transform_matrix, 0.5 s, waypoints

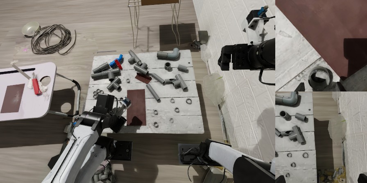R 273 -254 306, 45 1 -89, 0 -100 -1, 95. L 137 167 31, 22 -17 -96, -59 -80 0, 42. Camera 0 0 700, 39 12 -91, 5 -99 -11
right matrix: 0.891 -0.004 0.453 0.273 -0.009 -1.000 0.009 -0.254 0.453 -0.012 -0.891 0.306; gripper: 0.095
left matrix: 0.774 -0.594 0.219 0.137 -0.570 -0.805 -0.167 0.167 0.276 0.005 -0.961 0.031; gripper: 0.042

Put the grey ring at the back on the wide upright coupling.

left matrix: 0.788 -0.574 0.225 0.141 -0.553 -0.819 -0.154 0.165 0.273 -0.003 -0.962 0.019
